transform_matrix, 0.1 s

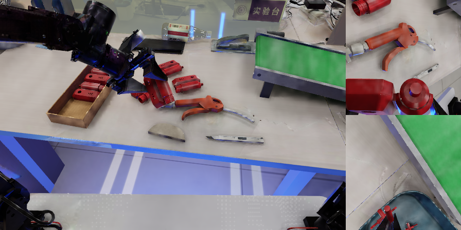R 259 -475 163, 44 17 -88, 64 -75 17, 4. L 302 50 134, 21 -70 -68, -25 -71 66, 68. Camera -143 -15 491, 69 3 -73, 2 -100 -2
right matrix: 0.633 0.639 0.437 0.259 0.638 -0.750 0.173 -0.475 0.438 0.169 -0.883 0.163; gripper: 0.004
left matrix: 0.944 -0.255 0.212 0.302 -0.034 -0.710 -0.704 0.050 0.329 0.657 -0.678 0.134; gripper: 0.068

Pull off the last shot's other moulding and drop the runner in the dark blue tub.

right matrix: 0.642 0.622 0.449 0.241 0.533 -0.782 0.322 -0.515 0.552 0.033 -0.833 0.134; gripper: 0.000
left matrix: 0.778 -0.576 0.251 0.325 -0.223 -0.627 -0.746 0.060 0.587 0.525 -0.616 0.148; gripper: 0.027
